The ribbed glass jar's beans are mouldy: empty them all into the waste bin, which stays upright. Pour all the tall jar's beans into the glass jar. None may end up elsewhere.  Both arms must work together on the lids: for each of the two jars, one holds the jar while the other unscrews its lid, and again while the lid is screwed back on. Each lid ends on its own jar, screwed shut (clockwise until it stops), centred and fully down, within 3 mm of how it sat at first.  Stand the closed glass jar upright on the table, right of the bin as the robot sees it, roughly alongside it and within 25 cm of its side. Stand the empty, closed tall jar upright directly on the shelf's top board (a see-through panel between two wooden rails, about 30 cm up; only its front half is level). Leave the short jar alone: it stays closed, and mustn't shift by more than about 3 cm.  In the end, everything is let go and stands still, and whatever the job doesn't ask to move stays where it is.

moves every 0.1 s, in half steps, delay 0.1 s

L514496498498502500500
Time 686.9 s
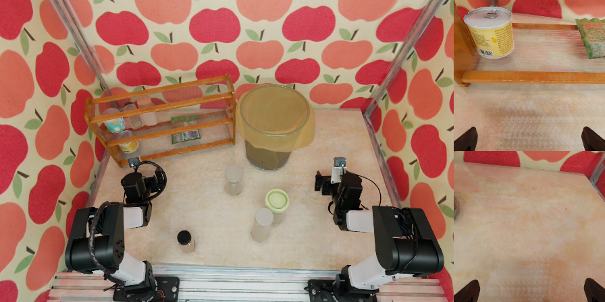C555 R594715370512544589599486493096 L417714373483545588598498520096

L527490496494504499500
L554478493490506498500
L569462489488508498500
L568458491488506498500
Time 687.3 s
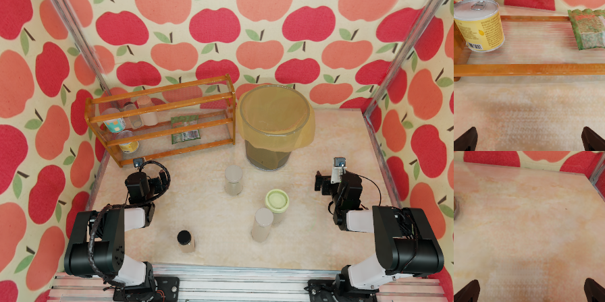C555 R594715370512544589599486493096 L425713372488549586599499515096

L565462485484506499500
L565474476478504500500
L568476469476506500500
L547482475480502501500
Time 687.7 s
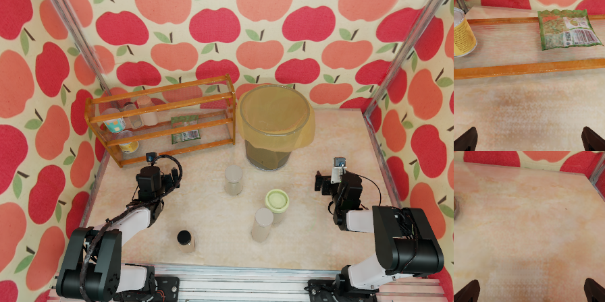C555 R594715370512544589599486493096 L438707370495555583600499507096

L545480473480502501500
L549478472477504502500
L566468469477508502500
L551468476486506502500
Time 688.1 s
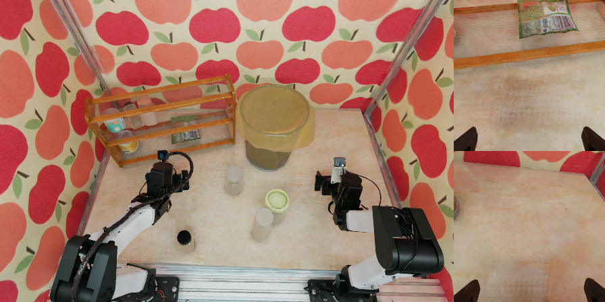C555 R594715370512544589599486493096 L448704366499564577600500501096

L547470473484504501500
L550474470481504503500
L564462470479508505500
L550468478485506504500
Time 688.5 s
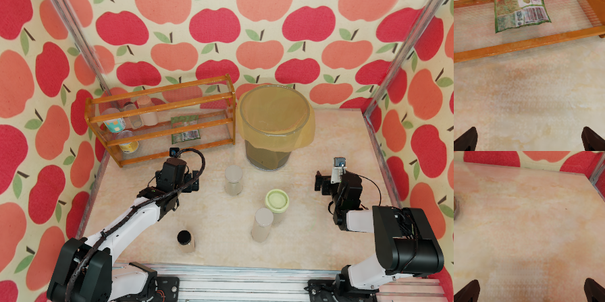C555 R594715370512544589599486493096 L459699363504569572600500494096

L544478477481504505500
L547488471476506508500
L562482470474508508500
L551480476481508505500
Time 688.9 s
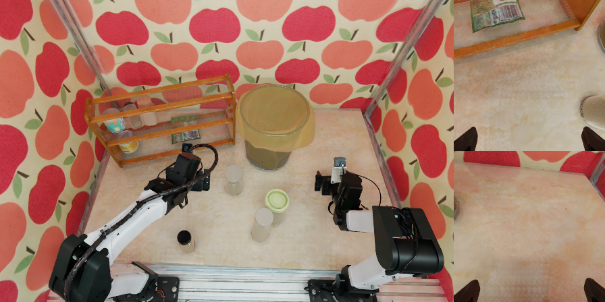C555 R594715370512544589599486493096 L470694360508575565599501487096

L547482473481506505500
L552486470479506507500
L568482471479510507500
L555486475483508505500
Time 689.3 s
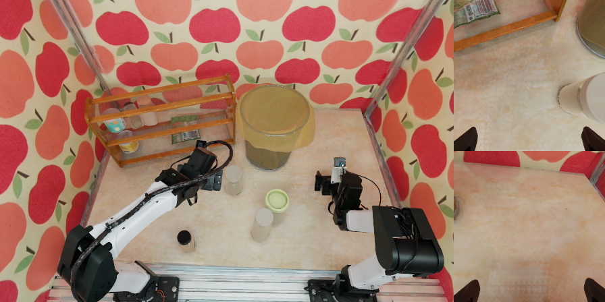C555 R594715370512544589599486493096 L480690357511580559598501480096

L549488474483508505500
L554490471479508507500
L572486470479510507500
L560490472483508505500
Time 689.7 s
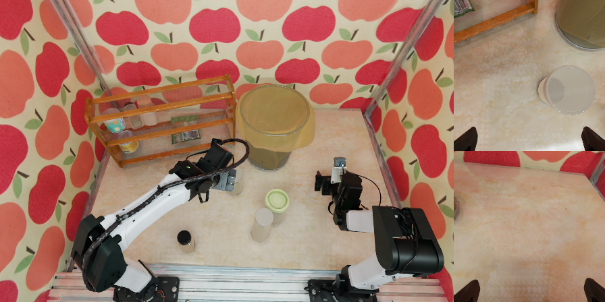C555 R594715370512544589599486493096 L491687354513584552597501474096

L554494469481508505500
L552496466481508507500
L570492467479510507500
L556496469483508505500
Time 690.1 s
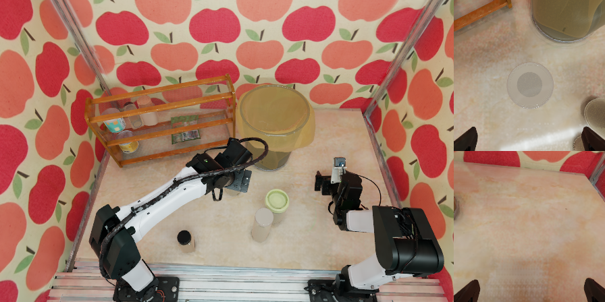C555 R594715370512544589599486493096 L500685351515587546595500469096

L555502465483508505500
L553504462481508507500
L569500463481512507500
L556502467485510506500
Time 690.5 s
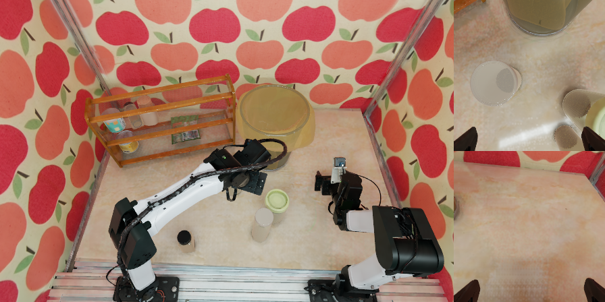C555 R594715370512544589599486493096 L511684348517590539593498463096

L551506462483510507500
L549506460483510507500
L559504463483510507500
L551508462485510508500
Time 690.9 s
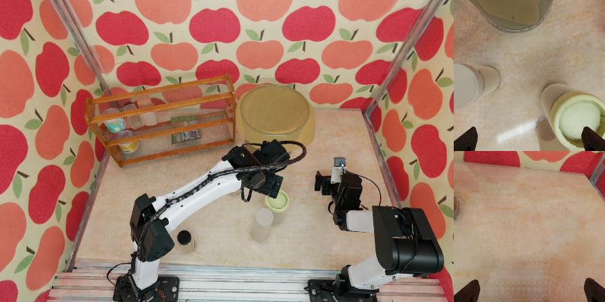C555 R594715370512544589599486493096 L524683343520593532590496456096

L537512462482508509500
L524512467484506510500
L521508471487506508500
L516510474487506508500
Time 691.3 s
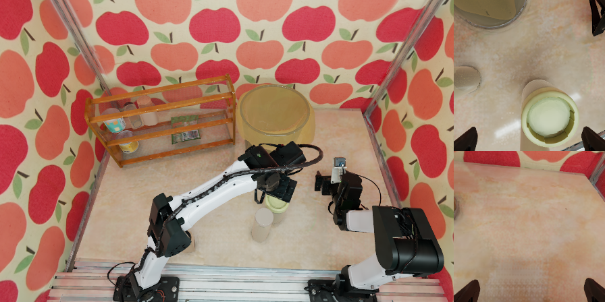C555 R594715370512544589599486493096 L532683340521594526588494452096

L512510476488504508500
L510512477488504508500
L506512479490504509500
L508512479488504508500
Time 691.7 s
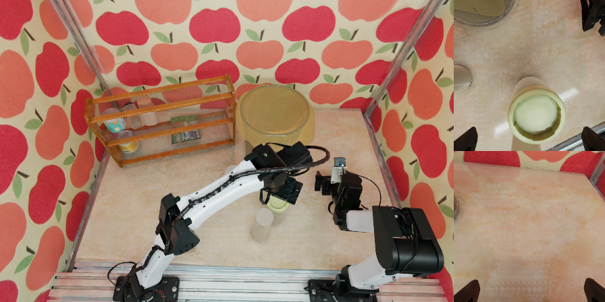C555 R594715370512544589599486493096 L535683338521595522587493450096

L508512479488504508500
L505512481490504509500
L497516483492502511500
L492514485492502509500
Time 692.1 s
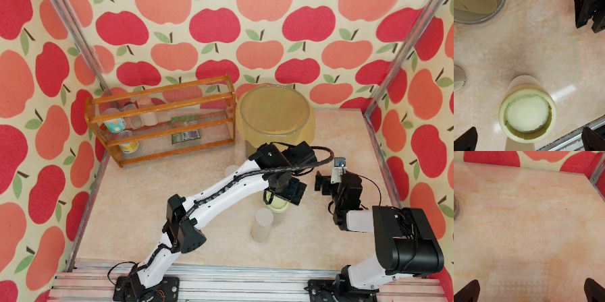C555 R594715370512544589599486493096 L537683336520596520586492449096

L494512489495502507500
L493512491495502507500
L495512493497500508500
L495510493497500506500
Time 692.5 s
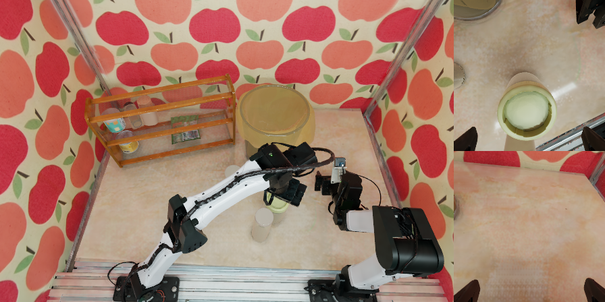C555 R594715370512544589599486493096 L536683336520596519586492449096

L495510493497500506500
L495512493497500506500
L495512493497500506500
L495512493497500506500
L495510493497500506500
L495512493497500506500
L495512493497500506500
L495510493497500506500
L495510493497500506500
L495510493497500506500
L497510493497500506500
L497510493497500506500
L497510495
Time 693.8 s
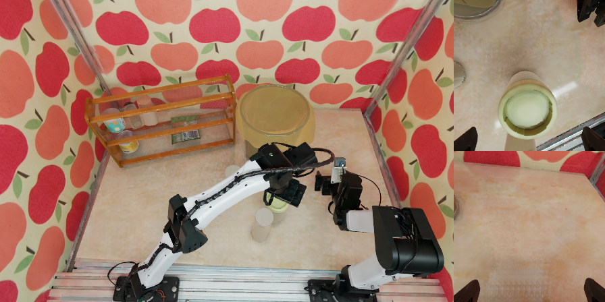C555 R594715370512544589599486493096 L536683335519597518586493449096

L498506498
L498504498
L498504498
L498504498
L498504498
L498504498
L500510498
L500516498497500506500
L500530498495500507500
L502544498494500511500
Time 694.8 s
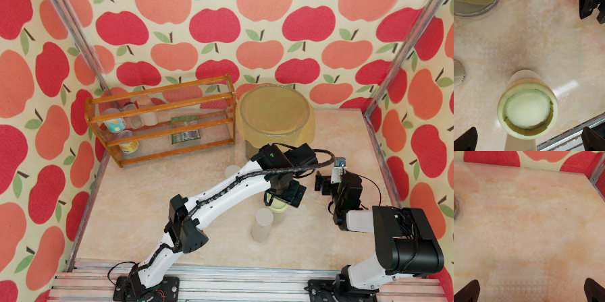C555 R594715370512544589599486493096 L536685335517597517586494449096

L502536498494500509500
L500536498494500509500
L498532498494500509500
L498528498494500509500
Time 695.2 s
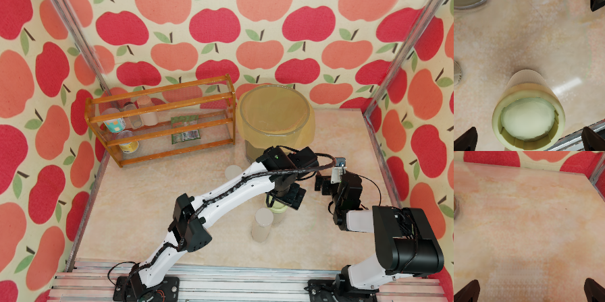C555 R594715370512544589599486493096 L536690335514598515586496449096

L498526498495500507500
L498524498495500507500
L496518497497500508500
L496520497497500508500
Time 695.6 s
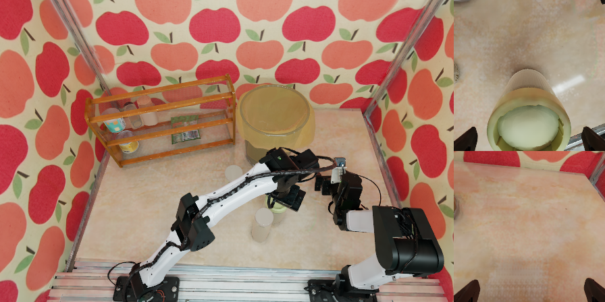C555 R594715370512544589599486493096 L536693335511599513586498449096

L496518497497500506500
L496514497497500506500
L496514497497500506500
L496512497497500506500
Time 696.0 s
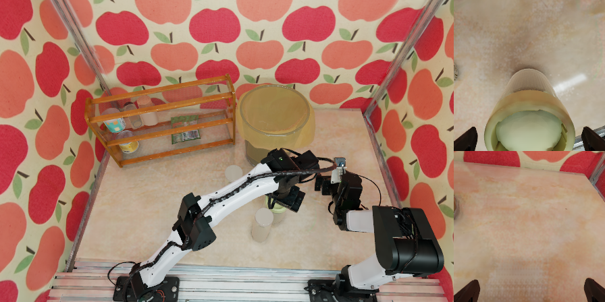C555 R594715370512544589599486493096 L536695335509599513586499449096

L498510498
L498506498
hold
L496502497
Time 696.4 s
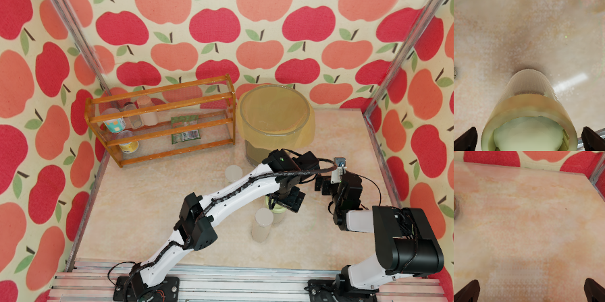C555 R594715370512544589599486493096 L537696335508599512586499449096

hold
L496502497
L496502497
L496502497
L496502497
L496502497
hold
L496502497
L496502497
L496502497
L496502497
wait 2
L498502498500500502465
L498502498500500502465
L498502498500500502481
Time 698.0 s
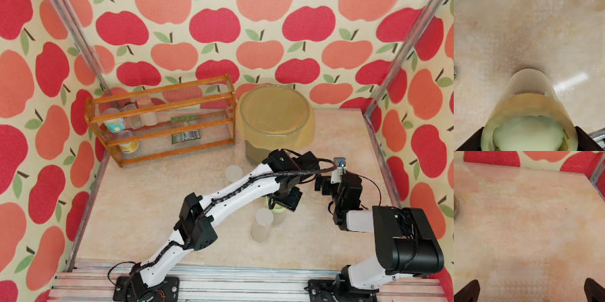C555 R594715370512544589599486493096 L536696335508599512586499449079

L498502500500500502484
L498502500500500502484
L498502500500500502484
L498496500
L498492500500500498490
L498478500503500494490
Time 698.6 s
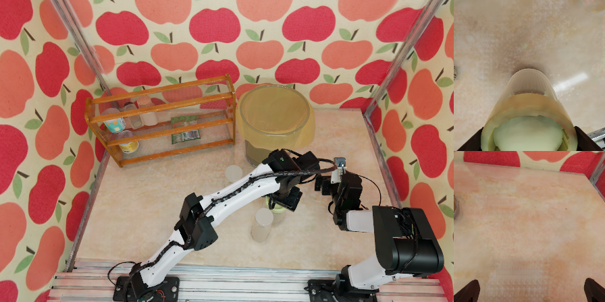C555 R594715370512544589599486493096 L537696335508599512586499449078

L498464500506500491490
R490490498502500502500 L493446505510504488490
R481480495504502503500 L488430510513506484490
R460458487505504507500 L476416522517512485490
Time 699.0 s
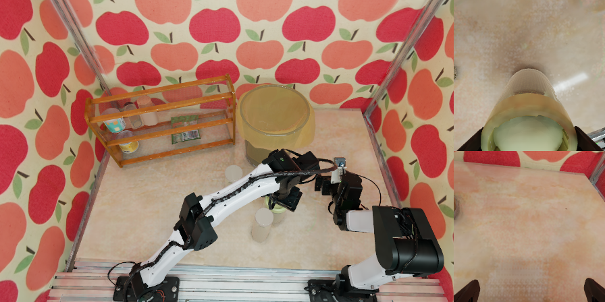C555 R593715370512544589599486494096 L536696335508599512586500449078

R446438481509506510500 L468402533521518483490
R451434480510508512500 L469394539523520482490
R456444474508510512500 L454394543521518481490
R457456468504510513500 L447398540519516481490
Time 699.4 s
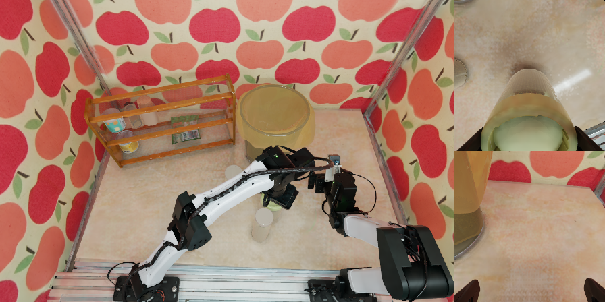C555 R583704368509538592599491494096 L532690337510599514581500442078

R449452465504510513500 L437406534517516485490
R468462474505510509500 L457416525515514484490
R470462475505508509500 L457426513511510482490
R466458476505508507500 L451436500505508483490
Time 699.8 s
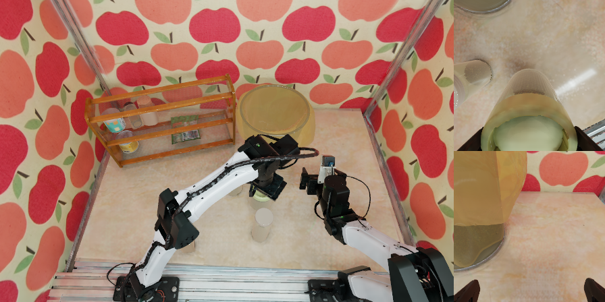C555 R575698364508536593600495493096 L523685341511598516579501439078

R446442473509504508500 L436440493501504484490
R461444481511504508500 L453434500503502482490
R466440484511506508500 L452442498505500485490
R463438480511504508500 L449454489502500486490
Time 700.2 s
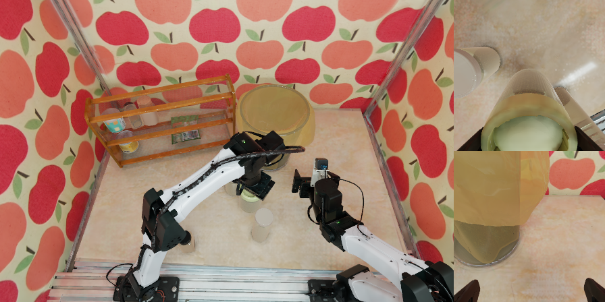C555 R567693360505534594600497495096 L514683340511599511579498439078

R446428473513500508500 L437466479498498489490
R461436481513502508500 L452462486500498488490
R465438480513502506500 L455464492504496488490
R462442475512502504500 L450474494506494491490
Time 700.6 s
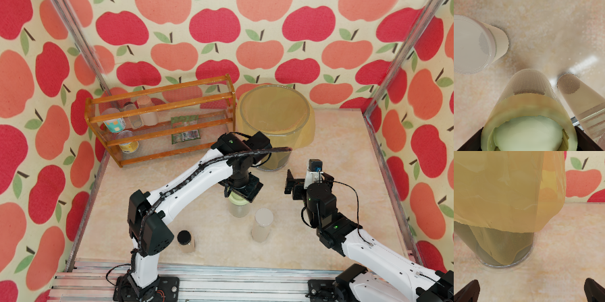C555 R558686356501530595600498499096 L505684337508599506581497442078

R447430467513498506500 L439486488503494492490
R464434476513500508500 L452478494506494491490
R468436474513502506500 L461480506512494490490
R463442469512500504500 L465484512514494490490
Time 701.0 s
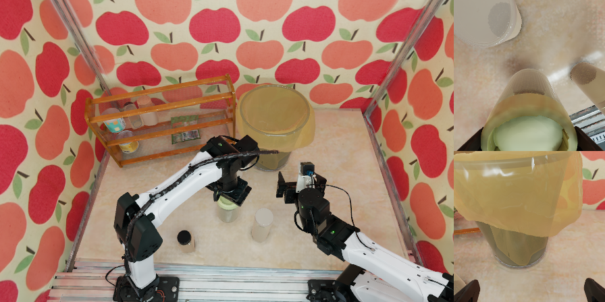C555 R549680351496526596600499504096 L497687335505600503584498445078

R444436460513496504500 L457494513515494492490
R464442474511500506500 L465488514513494492490
R468442472513502506500 L475486518518496491490
R463444465511500506500 L486484522518498489490
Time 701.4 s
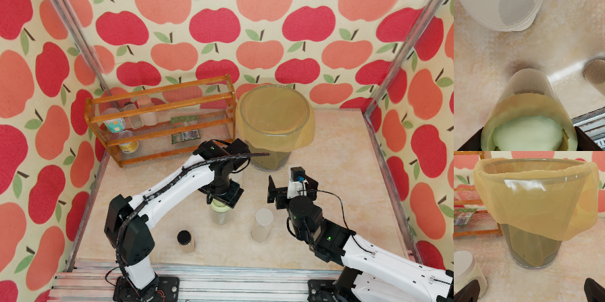C555 R540675346491522597599498510096 L491691335502600503586499449078

R445440454513496504500 L486490522520498489490
R463448467511500506500 L488484520518498491490
R467456470510502504500 L493484519516500490490
R461462465510502502500 L497482516516500489490
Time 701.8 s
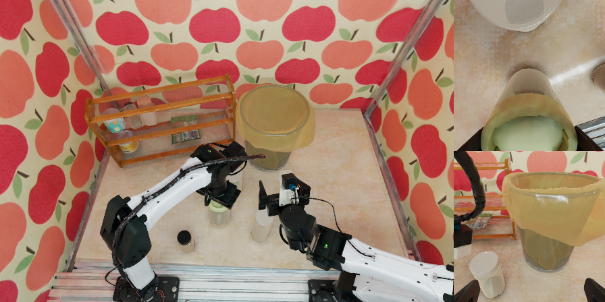C555 R532670340486518597599497515096 L489695336502600505586501450078

R443460452510496502500 L498486514514500488490
R461464465510500504500 L496482512514502490490
R465466466510502504500 L498484514514500490490
R460468461512502502500 L498490514512500492490
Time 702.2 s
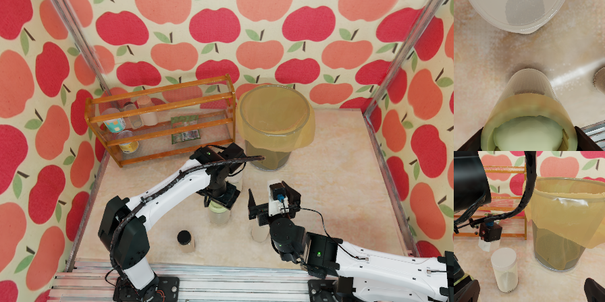C555 R523668333481515597598494520096 L489696336504600506586500449078

R440468447512498502500 L498496514512500492490
R460470463512500504500 L498496514511500494490
R464476463512504504500 L498498514509500493490
R462484459512504504500 L500500514509500495490
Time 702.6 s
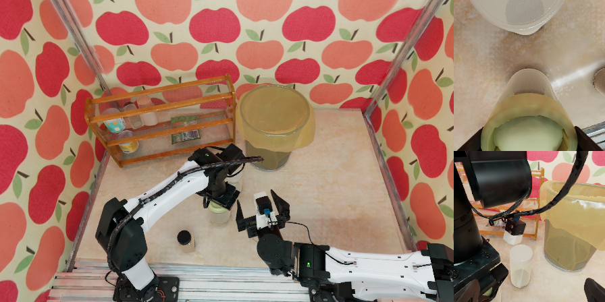C555 R515668325477512597597491524096 L489696336505600508586500449078

R446494446512502502500 L500502514509500495490
R462490461510504502500 L498502514509500495490
R467494466509506506500 L498502512507500495490
R468502464509508508500 L498500512507500495490
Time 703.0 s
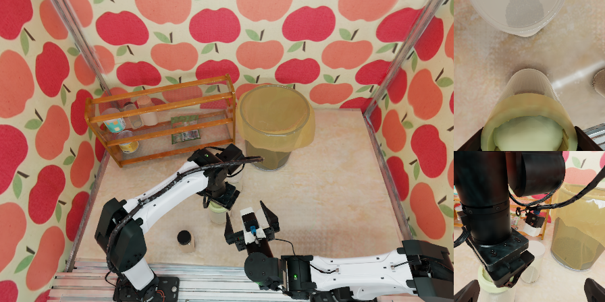C555 R507671318474509596595486527096 L489696336505599508586500449078

R453516454509506506500 L498502512507500497490
R465510466508504503500 L498500512507500497490
R472516473507508507500 L498502512507500497490
R475522478506510511500 L498500512507500497490
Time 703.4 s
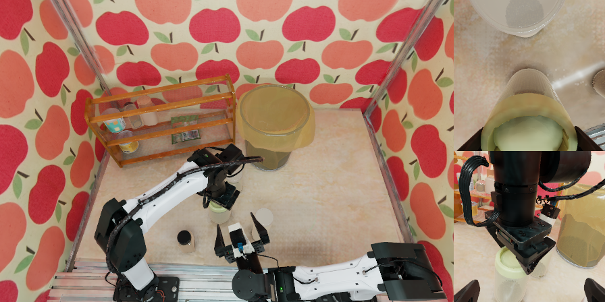C555 R500677312474506596595483526096 L489696336506599509586500449078

R466546474507508509500 L496500512507500497490
R475532480505506507500 L496500512507500497490
R481532491502508512500 L496500512507500497490
R484536499501510516500 L496500512507500497490
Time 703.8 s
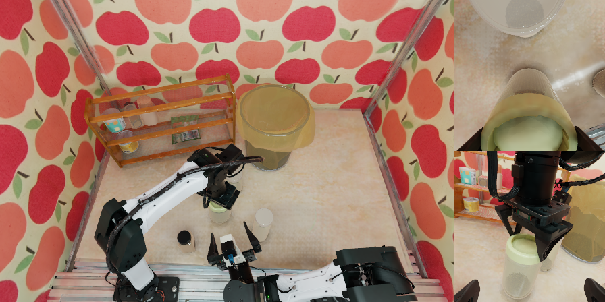C555 R496686309476504597595482525096 L489696336506599509586500449078

R479560503502510514500 L496500512507500497490
R482546501502508512500 L498500510
R486540512499508516500 L496500510
R486538522498508522500 L497500508
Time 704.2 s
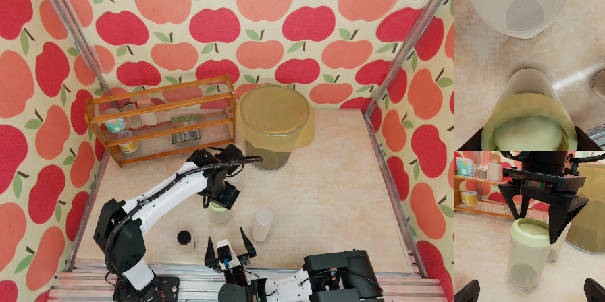C555 R493697309478503597596483522096 L489696337506599510586499450078

R485554530498508522500 L497500508
R489546527497508518500 L497500508
R489536527497504520500 L497500508
R486524524496502524500 L497500508
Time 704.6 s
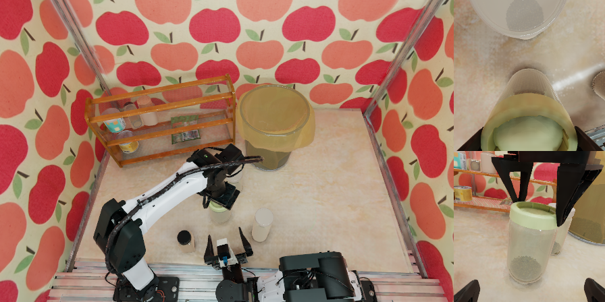C555 R493706313481503598597487519096 L489696337507599510586499450078

R485532528497502520500 L497500508
R489534527497502516500 L497500506
R488526520498502514500 L497500506
R489516516498502514500
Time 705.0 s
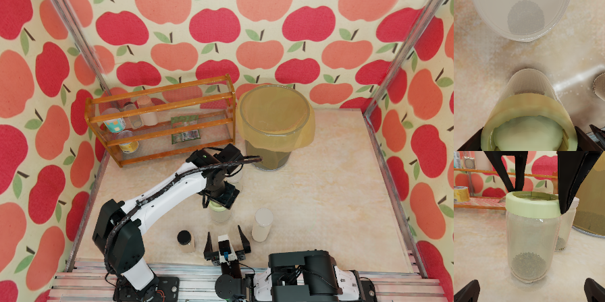C555 R492712317482503598598492518096 L489696338507599511586500449078

R489514514498502514500
R492514513498502512500
R494516513498500510500
R494518513499500508500
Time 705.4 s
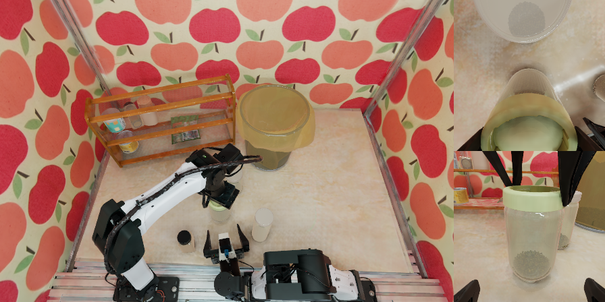C555 R492713318483503598598495517096 L489696338507599512586500449078

R496516513499500508500
R494512511499502506500
R495506507499502506500
R493502505499502506500
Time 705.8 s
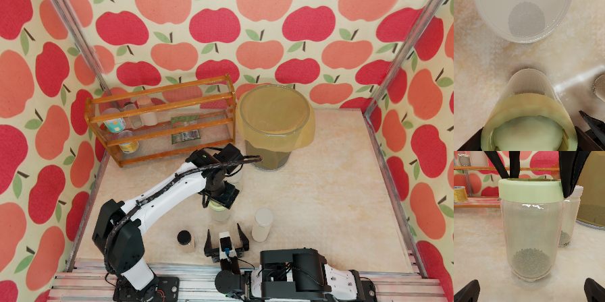C555 R491715319483503598598497517096 L489696338507599512586500449078

R495502505
R495502505
R495504505
R495504505
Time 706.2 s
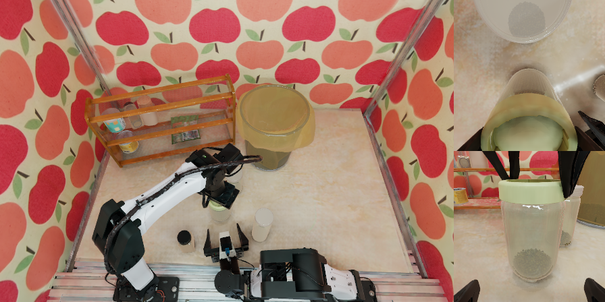C555 R491715319483503598598499517096 L489696338507599512586500449078

R497504506
R497504506
R497504506
R497504504
R497504504
R497504504
R497504504
R497506504
R499506504
R499506504
R499506504
R499506504
R500506502
R500506502
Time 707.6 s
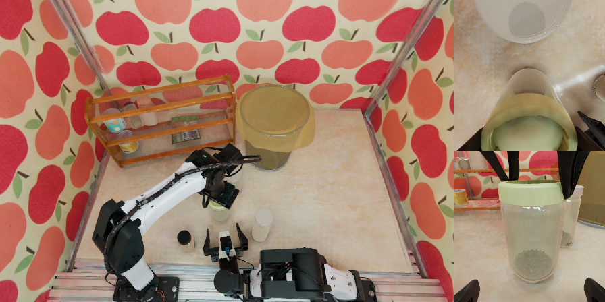C555 R491715320483503599599500517096 L489696338507599512586500449078

R498504502
hold
hold
hold
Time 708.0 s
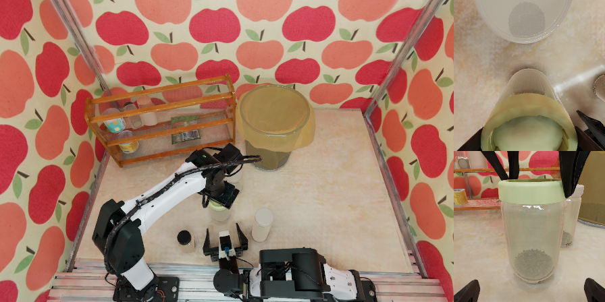C555 R491715320483503599599500517096 L489696338507599512586500449078

hold
L500500500500500500519
L500500500500500500519
L500500500500500500515
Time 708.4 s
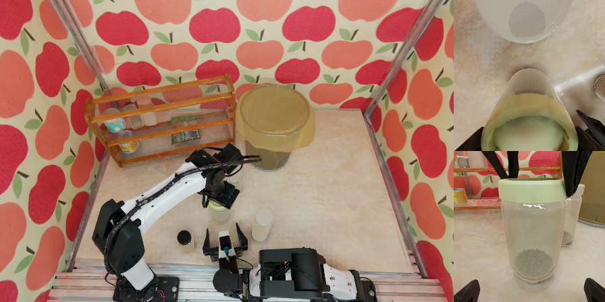C555 R491716320483503599599499517096 L488696338506599512586501450095

L504498499
L506496499
L506496499
L505496497485502506500
L503496494471502513500
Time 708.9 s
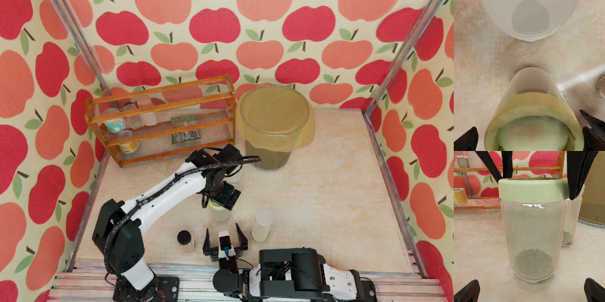C555 R491716320483504599599499517096 L488696338505599512586501450095

L507498497474502512500
L503506492479502507500
L497506481485502504500
L502500486490502500500
